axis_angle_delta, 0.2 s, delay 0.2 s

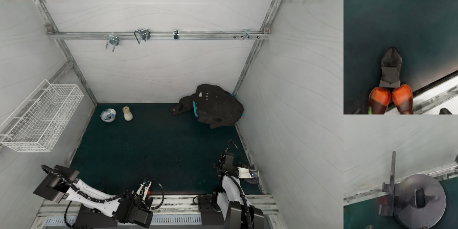R 145 -476 69, 16 -87 -46, -91 5 -42, 41. L 37 79 29, 51 -26 -82, -43 -90 2, 72. Camera -129 -54 883, 65 -1 -76, -1 -100 0

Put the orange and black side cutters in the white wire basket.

right position: 0.0 0.0 0.0; rotation: 0.62 -0.17 -0.77 0.1
left position: 0.4 0.8 -1.5; rotation: 0.87 -0.45 0.21 1.5; gripper: 7.2
